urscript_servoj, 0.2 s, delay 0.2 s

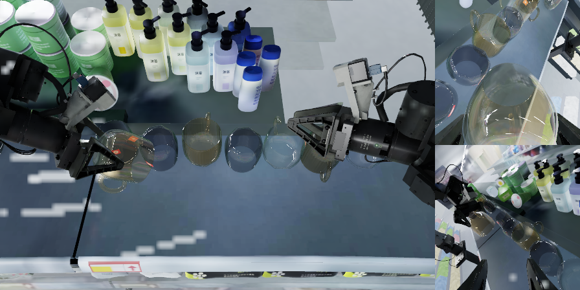R joints 24 73 43 14 -40 23, 304 -149 245, 42 88 -22, 70 -47 -55, 44. L joints -19 88 67 -46 44 20, 281 179 176, 4 -75 -66, -76 -45 47, 91. Camera -6 -1 709, 49 -2 -87, -1 -100 2
servoj([0.4159, 1.2757, 0.7484, 0.2371, -0.6899, 0.4056]) # right
rq_move(134) # right
servoj([-0.3327, 1.5338, 1.1736, -0.8026, 0.7686, 0.3430]) # left
rq_move(4) # left

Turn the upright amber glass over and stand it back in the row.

servoj([0.5536, 1.6075, 0.7202, 0.8268, -0.7563, 0.6072]) # right
rq_move(137) # right
servoj([-0.4415, 1.4319, 0.9141, -0.1174, 1.0248, -0.2874]) # left
rq_move(66) # left
